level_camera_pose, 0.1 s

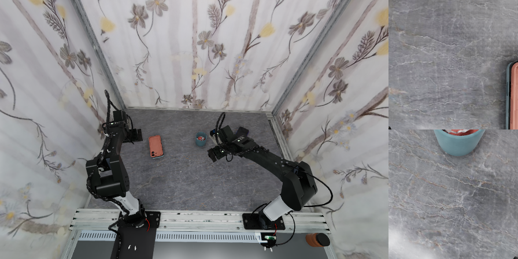R 156 771 434, -25 89 37, 83 0 56, 95. L -332 761 497, -10 92 39, 97 0 25, 95. Camera 891, 3 80 60, 100 -4 0
R539693359475589537583500556095 L417690374490592539597500525095

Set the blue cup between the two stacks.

R539690358474588539583500556095 L417690374489592539597500525095
